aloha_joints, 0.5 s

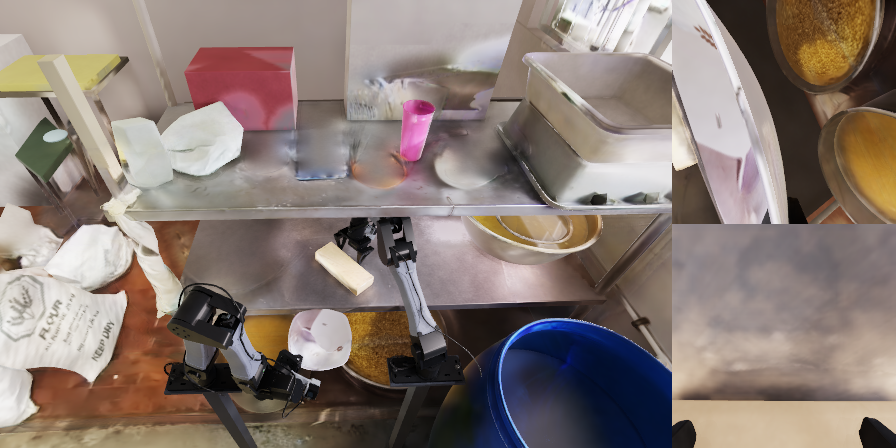R joints 19 145 130 -81 -13 66, 425 -122 34, -18 18 -97, -75 -67 1, 92. L joints -108 102 19 14 -50 30, 61 54 -17, 67 -45 -59, -44 40 -80, 5. Camera -429 -40 1036, 71 -2 -70, -3 -100 0
[-1.881, 1.784, 0.327, 0.250, -0.877, 0.529, 0.05, 0.330, 2.531, 2.266, -1.407, -0.222, 1.155, 1.00]

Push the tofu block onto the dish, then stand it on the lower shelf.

[-1.881, 1.784, 0.328, 0.243, -0.877, 0.529, 0.00, 0.362, 2.478, 2.168, -1.383, -0.235, 1.187, 1.00]
